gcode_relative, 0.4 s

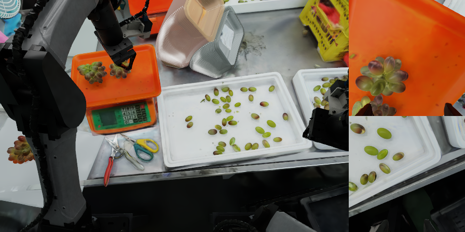R 207 -352 191, 15 -5 -99, -35 -94 -1, 34. L 463 142 202, 7 0 -100, -82 -57 -6, 71. Camera 50 -29 654, 43 3 -90, -1 -100 -4

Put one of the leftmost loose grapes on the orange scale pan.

T2 G91 G1 X-30.3 Y-49.1 Z-13.3 A0.1 B1.7 C0.1 S44.1
